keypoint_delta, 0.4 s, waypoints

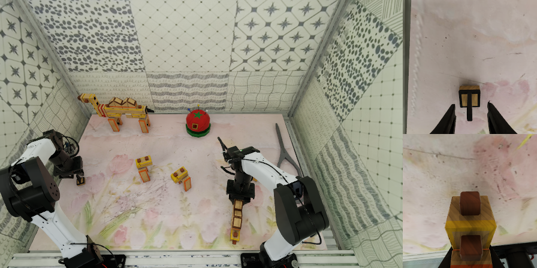R 140 805 308, -3 97 -25, 98 -2 -18, 31. L -546 819 438, -1 100 5, 95 -1 32, 38. Camera 869, 0 77 63, 100 0 0

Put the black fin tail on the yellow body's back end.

R499503503531501498470503509 L499514499500501487508501488
